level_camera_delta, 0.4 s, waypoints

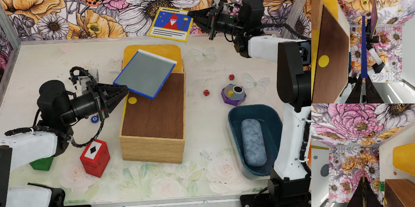R 112 539 774, -91 0 41, 0 100 0, 3. L -86 587 503, 87 0 49, 1 -100 0, 7. Camera 813, 0 79 61, 100 0 0

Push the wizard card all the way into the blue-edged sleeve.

R486531482503501501497 L500500500500500500493
